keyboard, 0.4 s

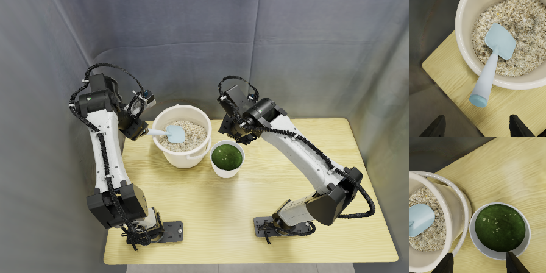R 81 685 423, -14 90 40, 89 29 -34, 52. L -229 669 437, 21 91 36, 73 10 -68, 62. Camera 941, -1 86 51, 100 1 0

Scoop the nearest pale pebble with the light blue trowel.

R> a45 f11 s3 k1 e6 j3 x1 L> d5 f6 w6 i1 e10 j2 x1
